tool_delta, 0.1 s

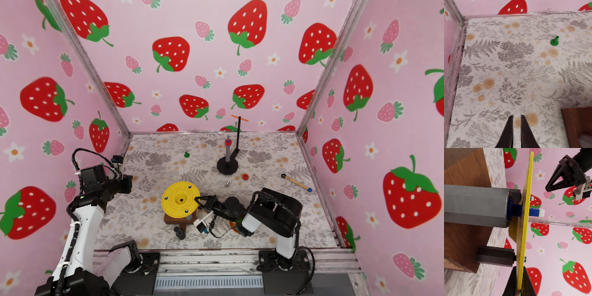R -112 771 344, -90 9 42, -10 -99 -1, 5. L -407 693 409, 6 66 75, 100 0 -8, 9. Camera 898, -1 77 64, 100 1 0

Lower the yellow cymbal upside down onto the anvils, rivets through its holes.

R500494500501500500495 L500500500500500500500
